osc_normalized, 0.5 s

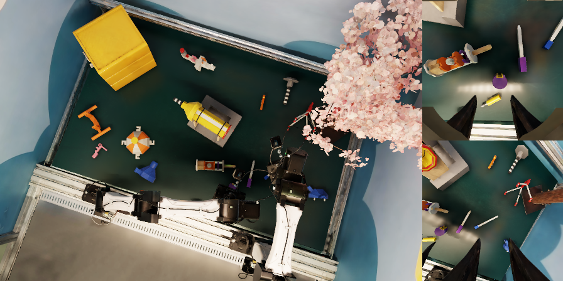R 326 -276 217, 41 3 -91, 54 -81 22, 45. L 177 -138 81, 33 5 -94, -6 -100 -7, 59. Camera 173 -67 1404, 12 4 -99, 30 -95 0

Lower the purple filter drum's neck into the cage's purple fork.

[-0.006, -0.011, -0.003, -0.002, -0.001, -0.011, -0.02, 0.012, -0.059, -0.033, -0.092, 0.068, 0.182, -0.32]
